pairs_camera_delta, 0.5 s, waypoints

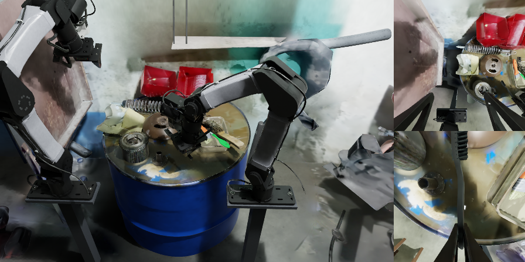R -35 71 1042, -14 60 79, 83 -37 43, 10. L -360 -216 992, 1 38 92, 100 1 -2, 92. Camera 790, 0 -77 -64

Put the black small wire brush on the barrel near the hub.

R: position x=-30 y=+18 z=+28 rotation rx=+1.2 ry=-8.4 rz=-1.7 grip=-10 | L: position x=+0 y=+0 z=+0
